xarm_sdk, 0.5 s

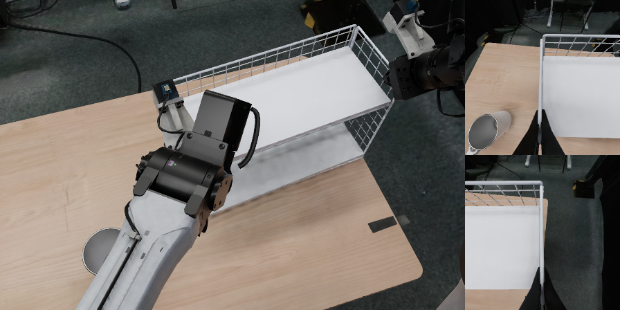R 438 -366 232, 59 8 -80, 10 -99 -2, 4. L 399 25 233, 70 9 -71, 12 -99 -1, 4. Camera 54 43 785, 49 -15 -86, -29 -96 0
right.set_servo_cartesian([438.5, -366.1, 231.8, -178.5, -36.7, 5.0])
right.set_gripper_position(33)
left.set_servo_cartesian([399.3, 24.9, 232.7, -179.1, -44.8, 6.4])
left.set_gripper_position(34)

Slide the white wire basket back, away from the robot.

right.set_servo_cartesian([458.3, -365.6, 233.5, -179.2, -38.6, 5.6])
right.set_gripper_position(0)
left.set_servo_cartesian([412.4, 25.2, 234.7, -179.0, -44.5, 5.6])
left.set_gripper_position(0)
